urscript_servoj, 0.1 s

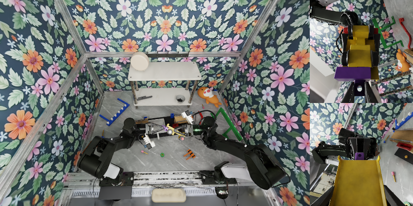R joints 25 74 25 47 -65 59, 212 -45 234, 2 100 -3, 48 -3 -88, 68. L joints -24 84 26 67 66 111, 226 37 238, -1 -100 4, 48 -4 -88, 17. Camera -125 84 908, 63 -1 -78, -2 -100 0
servoj([0.4281, 1.2837, 0.4368, 0.8211, -1.1300, 1.0341]) # right
rq_move(72) # right
servoj([-0.4115, 1.4666, 0.4528, 1.1750, 1.1550, 1.9313]) # left
rq_move(208) # left

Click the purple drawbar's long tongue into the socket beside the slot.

servoj([0.4339, 1.2845, 0.4365, 0.8379, -1.1052, 1.0463]) # right
rq_move(116) # right
servoj([-0.4093, 1.4732, 0.4707, 1.1475, 1.1850, 1.9441]) # left
rq_move(252) # left
